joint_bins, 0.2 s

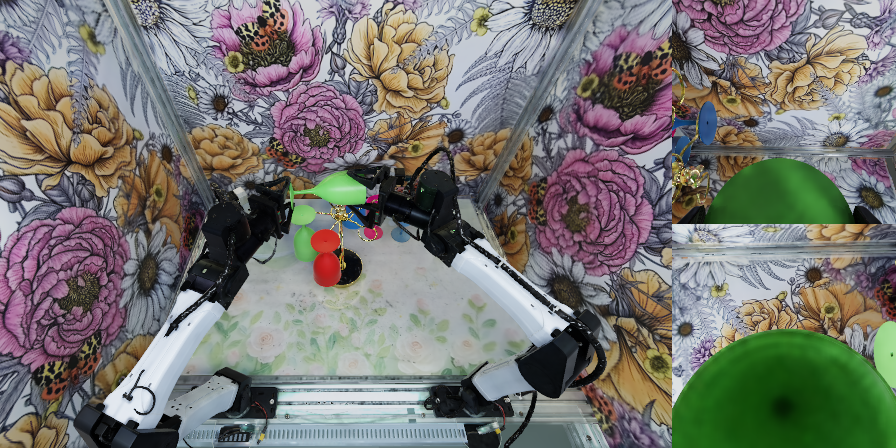R joints 32 86 85 -2 -28 90, 354 10 435, 50 87 -3, -3 -1 -100, 92. L joints -20 62 67 -7 6 -89, 341 157 434, 90 -44 -2, 1 -2 100, 74. Camera -128 50 878, 65 0 -76, 0 -100 0

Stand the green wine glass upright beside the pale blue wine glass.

129 131 131 128 128 128 255 128 128 128 128 128 128 90
